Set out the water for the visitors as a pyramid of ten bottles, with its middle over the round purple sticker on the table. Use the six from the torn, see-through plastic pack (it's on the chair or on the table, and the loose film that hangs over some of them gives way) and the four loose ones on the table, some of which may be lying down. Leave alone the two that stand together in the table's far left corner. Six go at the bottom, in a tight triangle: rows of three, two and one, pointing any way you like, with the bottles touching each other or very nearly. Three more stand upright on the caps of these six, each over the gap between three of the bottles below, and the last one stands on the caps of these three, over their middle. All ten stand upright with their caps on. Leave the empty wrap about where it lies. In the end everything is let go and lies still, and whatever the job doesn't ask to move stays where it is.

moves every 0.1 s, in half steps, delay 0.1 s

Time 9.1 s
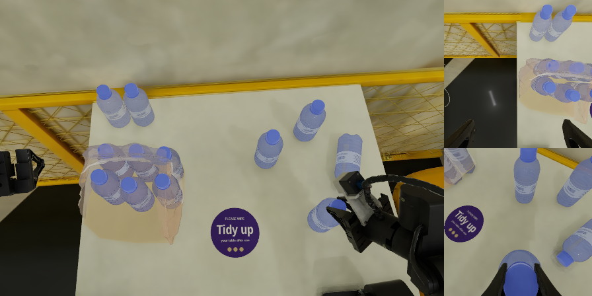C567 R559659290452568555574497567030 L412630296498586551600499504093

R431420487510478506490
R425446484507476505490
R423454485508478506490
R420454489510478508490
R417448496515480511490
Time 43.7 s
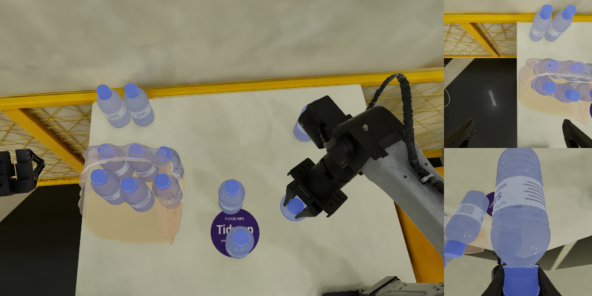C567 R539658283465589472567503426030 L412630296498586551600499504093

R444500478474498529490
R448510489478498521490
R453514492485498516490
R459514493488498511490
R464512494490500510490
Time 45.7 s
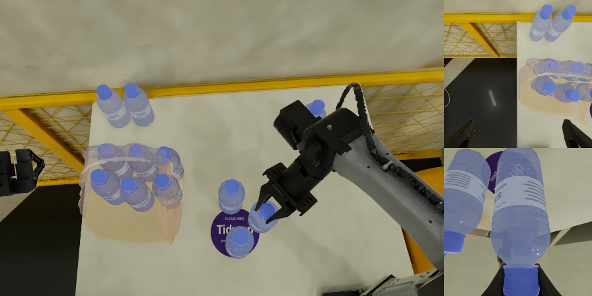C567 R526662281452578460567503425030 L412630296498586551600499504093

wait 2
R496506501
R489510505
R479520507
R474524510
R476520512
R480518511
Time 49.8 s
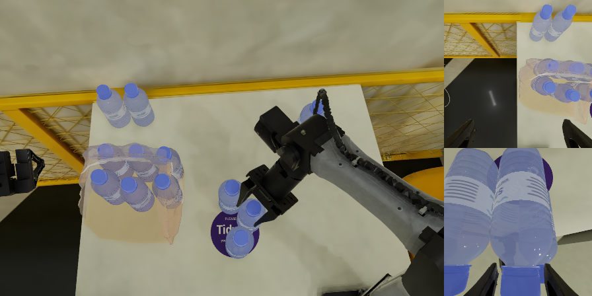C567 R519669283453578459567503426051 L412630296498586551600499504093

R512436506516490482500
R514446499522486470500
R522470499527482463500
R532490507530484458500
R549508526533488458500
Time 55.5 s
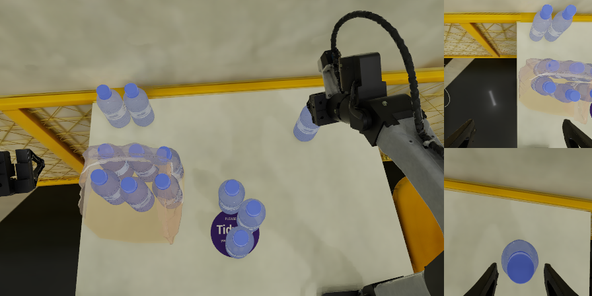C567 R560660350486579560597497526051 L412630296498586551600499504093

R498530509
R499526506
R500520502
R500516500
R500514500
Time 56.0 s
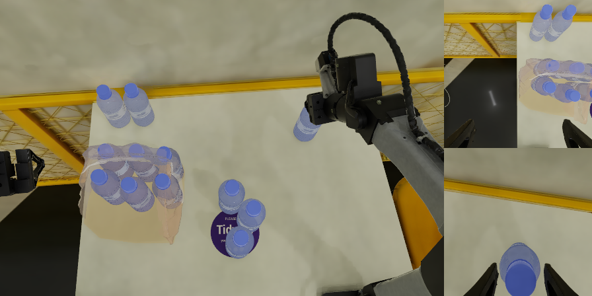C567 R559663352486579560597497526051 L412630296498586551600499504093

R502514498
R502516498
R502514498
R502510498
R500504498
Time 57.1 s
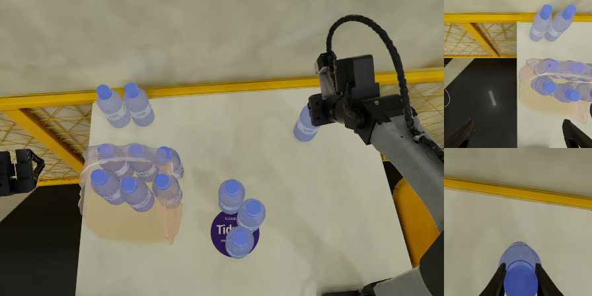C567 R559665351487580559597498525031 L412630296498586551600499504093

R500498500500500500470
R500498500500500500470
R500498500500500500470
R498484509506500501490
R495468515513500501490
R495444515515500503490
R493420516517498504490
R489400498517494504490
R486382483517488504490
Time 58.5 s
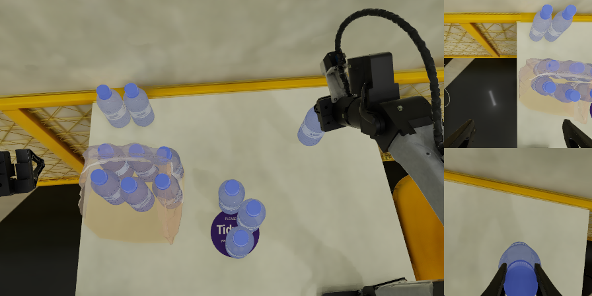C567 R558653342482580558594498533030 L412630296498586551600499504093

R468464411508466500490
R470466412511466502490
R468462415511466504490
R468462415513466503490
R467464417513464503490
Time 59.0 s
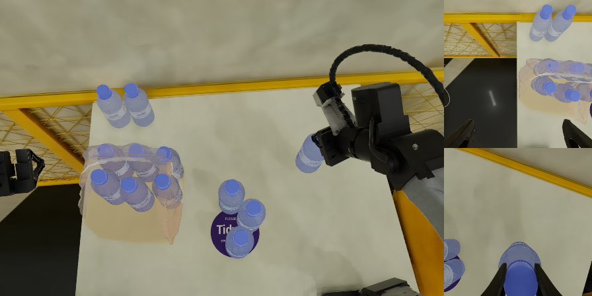C567 R554652324473581552587498549030 L412630296498586551600499504093

R467470415511464504490
R468472415509466504490
R468474413509466504490
R468476413509466504490
R468480413509466504490
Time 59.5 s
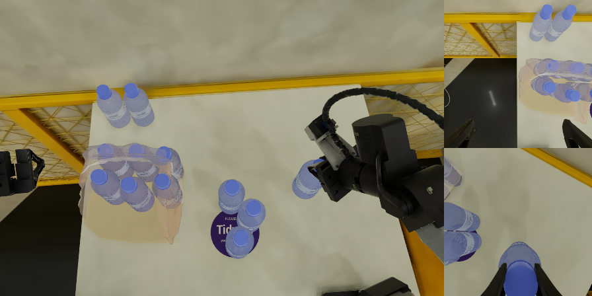C567 R550651307464581546577497564030 L412630296498586551600499504093

R466482413507468505490
R466484413507468505490
R465486416505470505490
R463488418505472505490
R464492422505476505490
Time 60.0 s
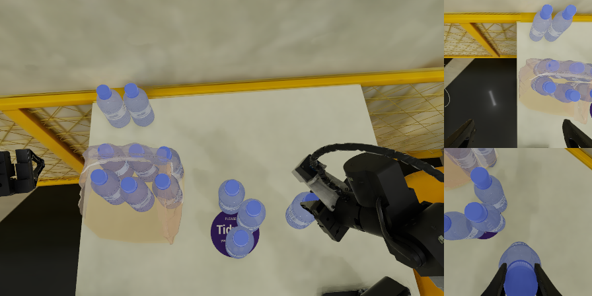C567 R543652290456582538562497578030 L412630296498586551600499504093

R476490450505486505490
R474492465506490507490
R470492474506494507490
R461494474508492508490
R466484487508494510490
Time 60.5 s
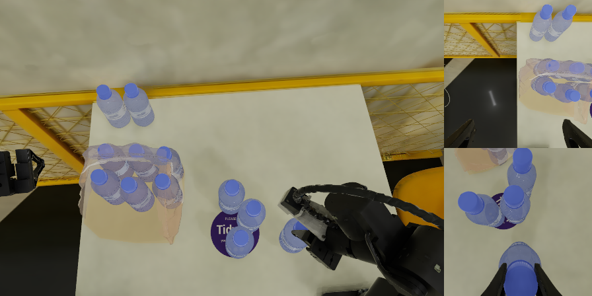C567 R537656278454584529551498586030 L412630296498586551600499504093

R468482503511500512490
R466480514511502514490
R460484513511500514490
R462484513511500514490
R464480512511500514490
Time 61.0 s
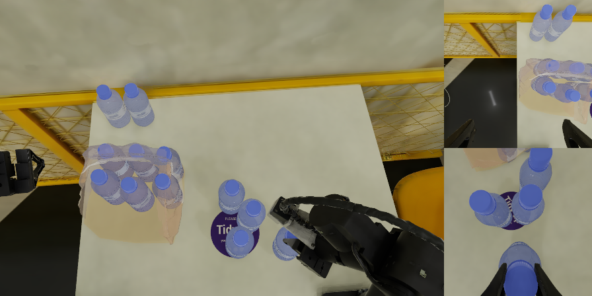C567 R534658276454584528550499587030 L412630296498586551600499504093

R464478514511500514490
R464478514511500514490
R466480512511498514490
R470478511511498514490
R476474512509500514490
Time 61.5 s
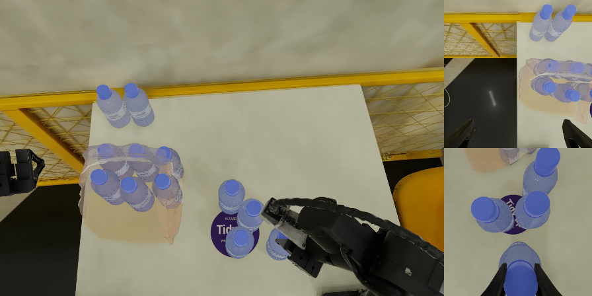C567 R530660276453584528549499587030 L412630296498586551600499504093

R478472513509500512490
R480472511511500512490
R482472510511500512490
R482470510511500514490
R484472510509500512490
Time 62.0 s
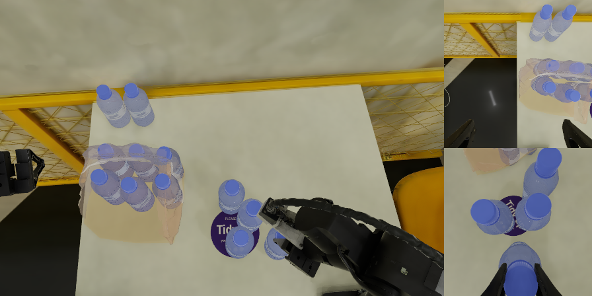C567 R529660276453583529550498587030 L412630296498586551600499504093

R487476507508498510490
R491482504506498507490
R495486503
R496490501
R498492500
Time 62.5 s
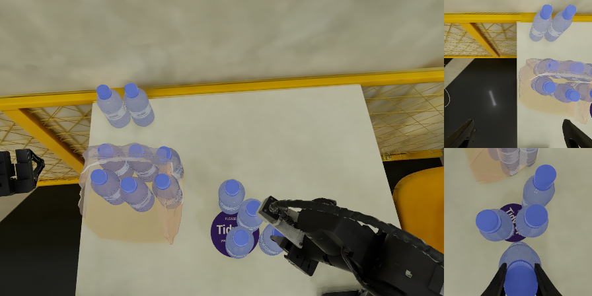C567 R528657277449580531550498587030 L412630296498586551600499504093

R498492500
R498494502
R500496500
R500498500
hold
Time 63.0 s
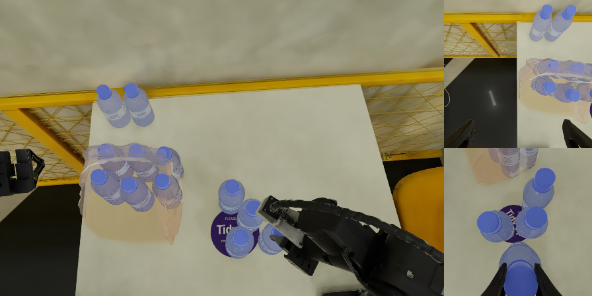C567 R528657277449580531550498587030 L412630296498586551600499504093

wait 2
R498508500
R494512501
R488522503
R484532504
R486536503
R492544502495502495490
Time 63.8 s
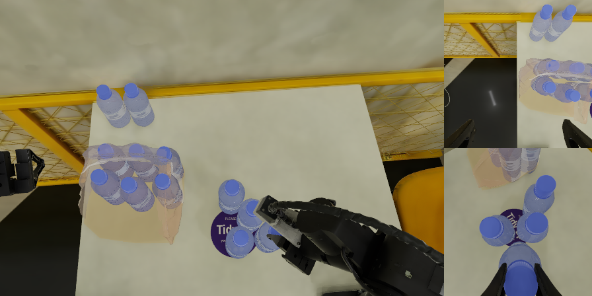C567 R526656278447578532548497587030 L412630296498586551600499504093

R496544501495502495490
R496544501495502495490
R498544498495504495490
R498542498495502497490
R498540498497502497490
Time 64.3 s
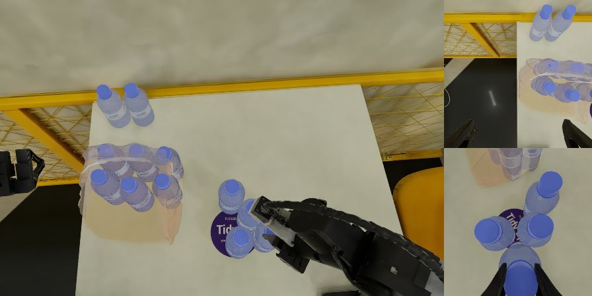C567 R524660278447579532548497588030 L412630296498586551600499504093

R500534500497504497490
R502528500497504497490
R502524500495504497490
R502524500497504497490
R502524500497504497490
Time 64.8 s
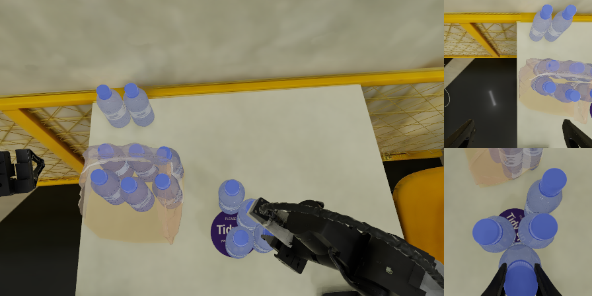C567 R524662278447579532548497588030 L412630296498586551600499504093

R502524500497502497490
R504522499497502497490
R504514499
R504506499
hold
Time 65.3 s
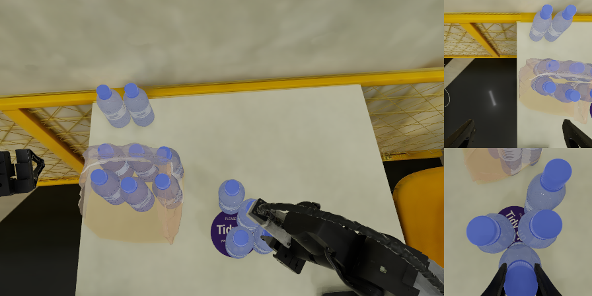C567 R524664278448580531549498587030 L412630296498586551600499504093

hold
R502502500498500498522
R502502500498500498522
R502502500498500498520
R507508494497500495500
R508510492496500493500
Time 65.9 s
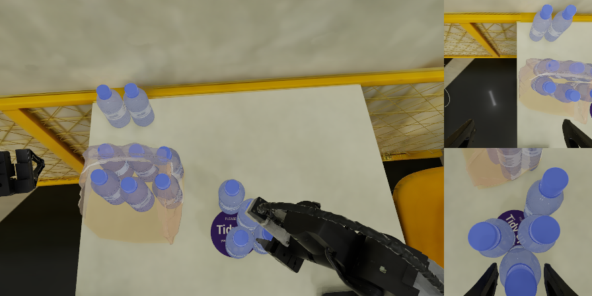C567 R523663279446578533549498587051 L412630296498586551600499504093

R508510492496500493500
R513500493496500493500
R514488491497500495500
R516466490
R520452489
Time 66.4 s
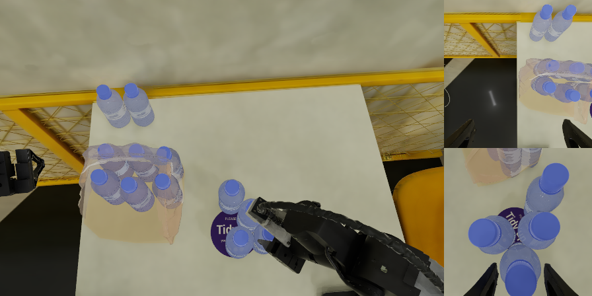C567 R524663278448579532549498587051 L412630296498586551600499504093

R524436486
R526430486
R524442505
R522456524496498493500
R508496535496498491500
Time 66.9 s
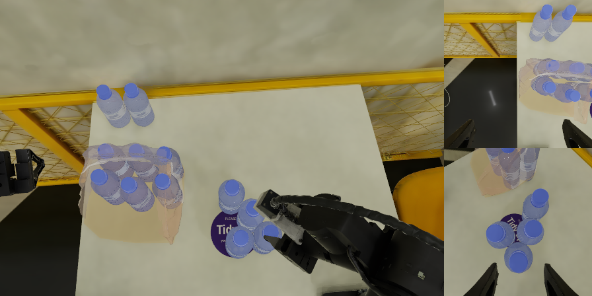C567 R526648279446577534551497586051 L412630296498586551600499504093

R494524530496494491500
R486538520497492495500
R487526513498492498500
R486524509500494502500
R483526508500494502500
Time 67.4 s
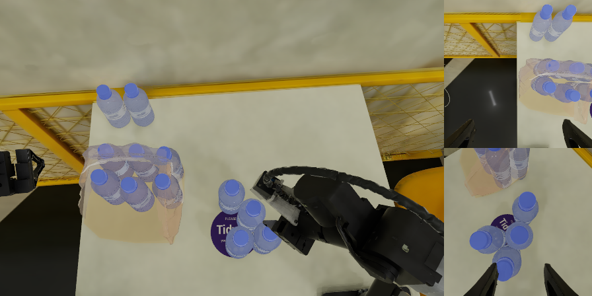C567 R525650285450580532551497586051 L412630296498586551600499504093

R485528507
R485528507
R485526505
R487524505
R487526505
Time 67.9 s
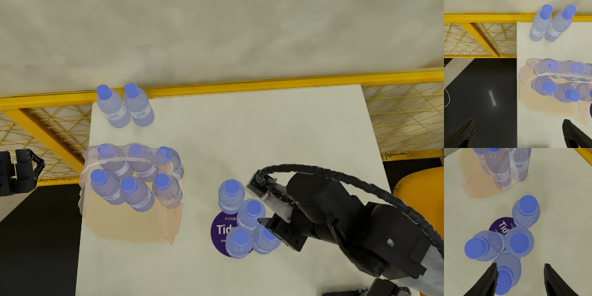C567 R523653287449580532551498586051 L412630296498586551600499504093

R489524505
R492520502
R496516499
R498512498
R499514496
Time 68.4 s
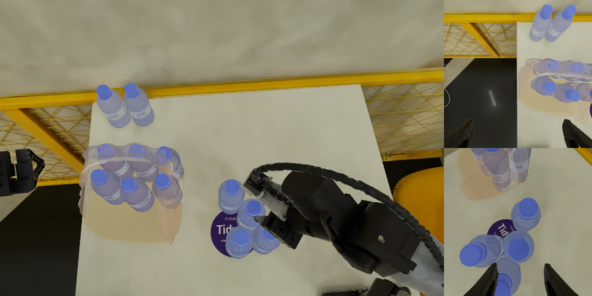C567 R521654288449579533551497586051 L412630296498586551600499504093

R499514496
R499514496
R500512498
R500506498
hold
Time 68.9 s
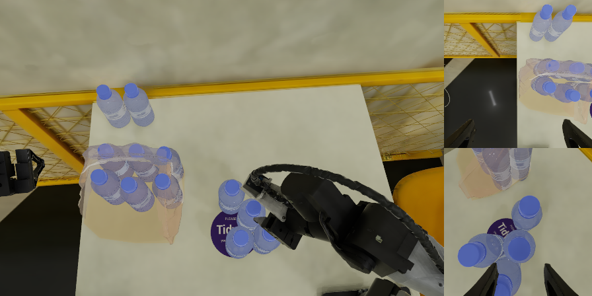C567 R521656288449580532550498587051 L412630296498586551600499504093

hold
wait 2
R497506503
R493514506
R486524509
R482528512
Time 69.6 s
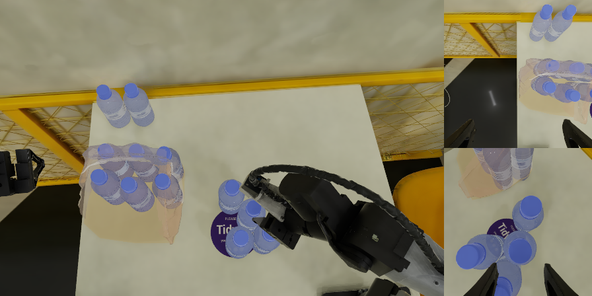C567 R521658288449580531549498587051 L412630296498586551600499504093

R482520512
R484514512
R484508510
R485510507
R485512507
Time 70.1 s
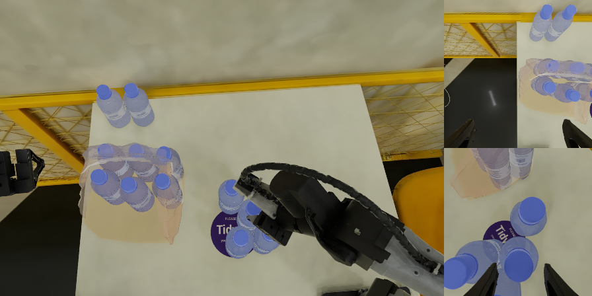C567 R518662290449580531549498587051 L412630296498586551600499504093

R487512507
R487512507
R489510505
R492504502
R494502501
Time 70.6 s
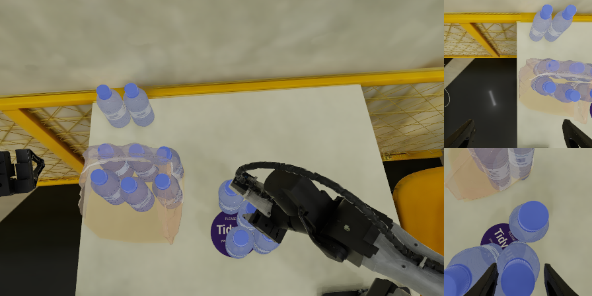C567 R516665291449580531549498587051 L412630296498586551600499504093

hold
hold
hold
hold
R500502498500502498460
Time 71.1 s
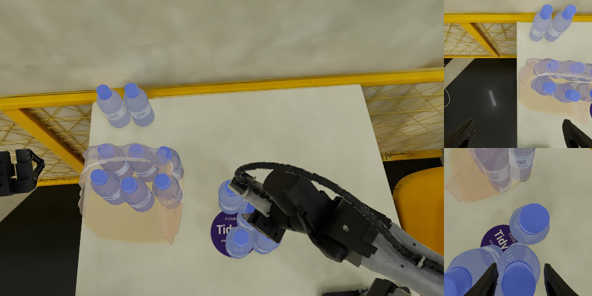C567 R516665291448580531549498587051 L412630296498586551600499504093

R500500500500502498460
R502500500500502498467
R502500502500502498470
R502500502500502498470
R502500500500500498470
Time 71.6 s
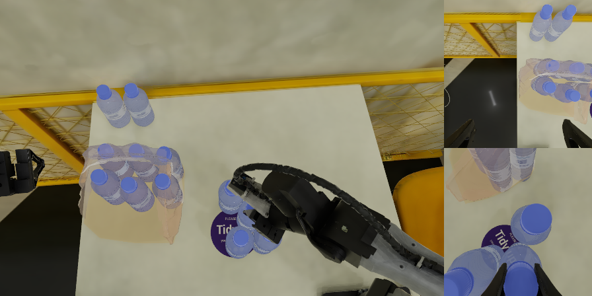C567 R516665291448580531549498587030 L412630296498586551600499504093

R497488505503500503490
R490478508506500507490
R490460512508500508490
R490444519508500510490
R504432528508500508490
R517424537506498509490
R519434537506498509490
R512450528506494509490
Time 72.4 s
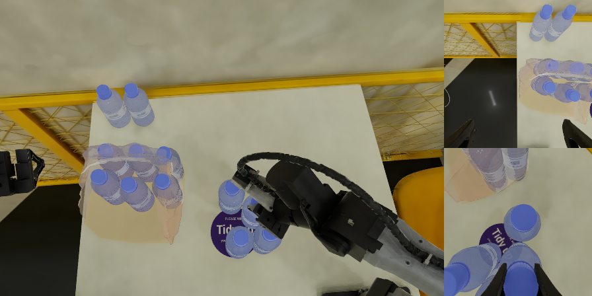C567 R519661294451581532551498586030 L412630296498586551600499504093

R504462516506490507490
R499466513506490509490
R498462517508492510490
R497460521509492512490
R492458520509492512490
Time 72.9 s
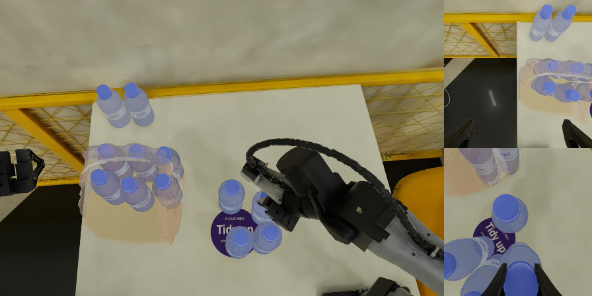C567 R523662296453583530551498586030 L412630296498586551600499504093

R487458517509492512490
R483456514511492514490
R482454512511494514490
R483454514512494516490
R483454514512494516490
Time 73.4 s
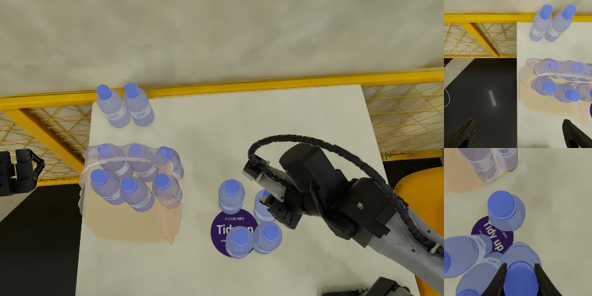C567 R524662296454584529550498587030 L412630296498586551600499504093

R484458512509496514490
R486464509509498512490
R489474507508498508490
R493484506506500507490
R497492505
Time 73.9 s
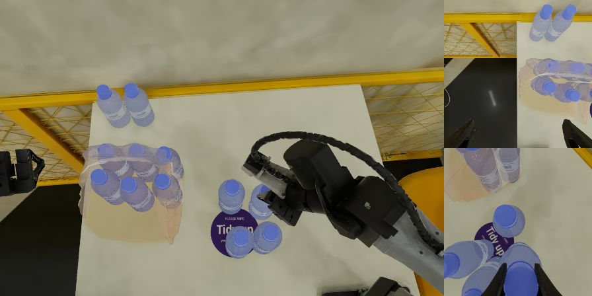C567 R522657298449580530548498587030 L412630296498586551600499504093

R498498502
hold
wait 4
R494508493
R489512486
R478522476
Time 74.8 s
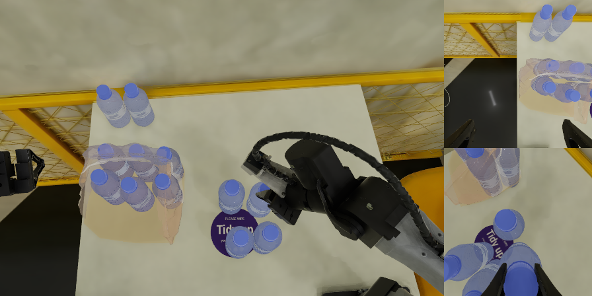C567 R521656298447579532549498587030 L412630296498586551600499504093

R475532469499500496490
R481536471497502495490
R487536480497504495490
R491534488499506496490
R492534490499506494490
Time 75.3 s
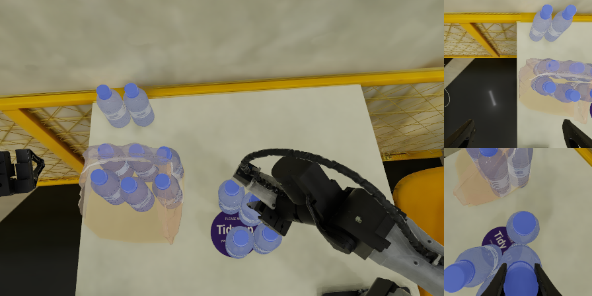C567 R517658293446579530547498588030 L412630296498586551600499504093

R493536489499504494490
R494532491499504494490
R494536493499504494490
R494536491499504494490
R496534493499502494490
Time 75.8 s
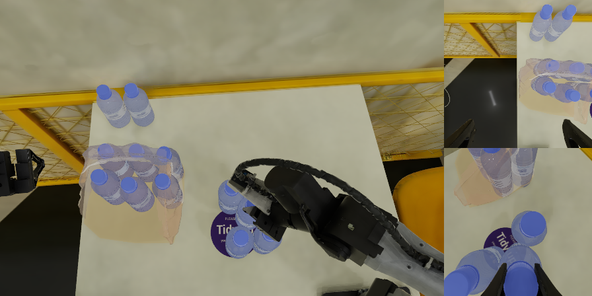C567 R515661291446578531548498588030 L412630296498586551600499504093

R497530497499502494490
R500526498499502494490
R502526498499502494490
R500526498499502494490
R500526498499502494490
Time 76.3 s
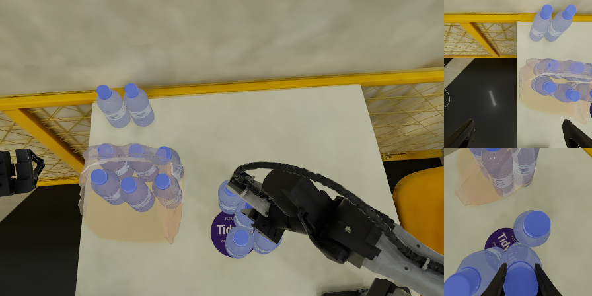C567 R514662291446578531548498588030 L412630296498586551600499504093

R502522500499502494490
R504514499
R504508499
R502504500
hold
